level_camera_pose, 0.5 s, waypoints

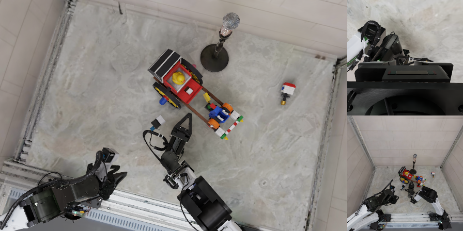R 58 1033 133, 42 0 91, 0 100 -1, 29. L -168 915 -58, 63 72 29, -73 40 56, 30. Camera 1139, 0 99 13, 100 0 0
R514758283542500591500600499029 L458729236563572529427540556030

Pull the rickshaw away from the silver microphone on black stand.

R515758283544500590500600500028 L458727235563572529428540557030
